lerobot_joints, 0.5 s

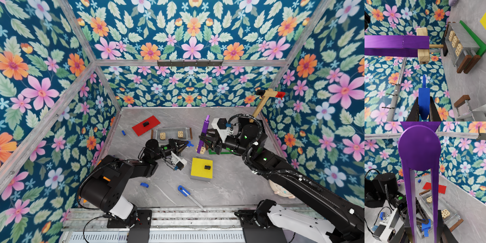R joints 35 63 50 4 -25 -5, 273 -28 330, 49 86 -16, 87 -49 1, 33. L joints -25 94 28 65 44 90, 308 40 189, 37 -93 -2, -1 2 -100, 12. Camera -44 63 804, 63 0 -77, 0 -100 0
{"right_j1.pos": 35.4, "right_j2.pos": 62.9, "right_j3.pos": 50.1, "right_j4.pos": 4.5, "right_j5.pos": -24.6, "right_j6.pos": -4.8, "right_grip.pos": 35, "left_j1.pos": -24.6, "left_j2.pos": 93.6, "left_j3.pos": 28.1, "left_j4.pos": 65.4, "left_j5.pos": 44.0, "left_j6.pos": 90.4, "left_grip.pos": 13}

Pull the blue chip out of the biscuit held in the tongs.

{"right_j1.pos": 35.4, "right_j2.pos": 62.9, "right_j3.pos": 50.1, "right_j4.pos": 4.5, "right_j5.pos": -24.6, "right_j6.pos": -4.8, "right_grip.pos": 29, "left_j1.pos": -11.0, "left_j2.pos": 88.3, "left_j3.pos": 24.0, "left_j4.pos": 64.1, "left_j5.pos": 50.3, "left_j6.pos": 79.4, "left_grip.pos": 0}
